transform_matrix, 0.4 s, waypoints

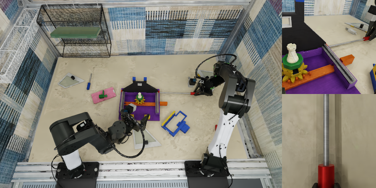R 415 -329 27, 2 50 -87, 100 -5 0, 16. L 261 6 105, 80 -58 -17, -56 -81 17, 92. Camera -102 -11 898, 51 1 -86, -1 -100 -2
right matrix: 0.041 0.999 0.022 0.415 0.866 -0.047 0.497 -0.329 0.498 -0.002 -0.867 0.027; gripper: 0.016
left matrix: 0.242 -0.555 0.796 0.261 0.042 -0.813 -0.580 0.006 0.969 0.174 -0.173 0.105; gripper: 0.092

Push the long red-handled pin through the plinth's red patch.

right matrix: 0.041 0.999 0.022 0.415 0.866 -0.047 0.497 -0.328 0.498 -0.002 -0.867 0.027; gripper: 0.000
left matrix: 0.267 -0.573 0.774 0.271 -0.055 -0.811 -0.582 -0.007 0.962 0.113 -0.248 0.095; gripper: 0.050
